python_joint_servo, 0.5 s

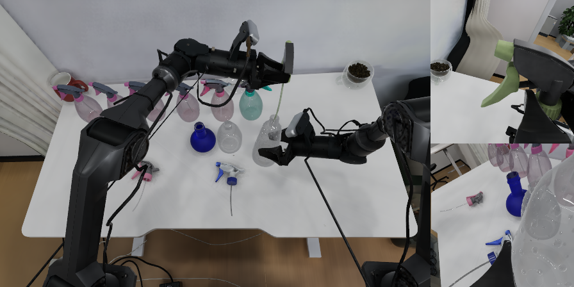R joints 5 135 -52 -68 -62 32, 367 -82 145, 31 86 -40, 83 -45 -33, 67. L joints -22 141 -124 -79 68 79, 438 -108 354, -8 -97 -25, -94 -1 34, 27. Camera 2 -1 850, 47 9 -88, 0 -100 -10
right.servo_j([0.095, 2.361, -0.911, -1.184, -1.084, 0.564])
right.gripper.move(0.067)
left.servo_j([-0.385, 2.469, -2.161, -1.374, 1.178, 1.381])
left.gripper.move(0.027)

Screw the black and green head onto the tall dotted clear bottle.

right.gripper.move(0.026)
left.servo_j([-0.380, 2.476, -2.139, -1.379, 1.156, 1.398])
left.gripper.move(0.000)
